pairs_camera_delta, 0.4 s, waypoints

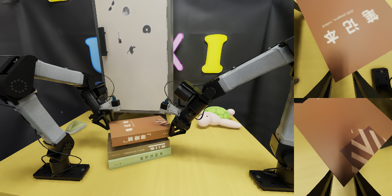R 113 148 608, -50 74 46, 40 -27 87, 46. L -180 132 660, 54 84 12, -19 26 -95, 45. Camera 414, -5 -96 -26

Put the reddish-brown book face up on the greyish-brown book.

R: position x=-34 y=-5 z=-7 rotation rx=+0.4 ry=-3.3 rz=+5.0 grip=-2 | L: position x=+9 y=+9 z=+1 rotation rx=-0.5 ry=+4.9 rz=-5.6 grip=-1
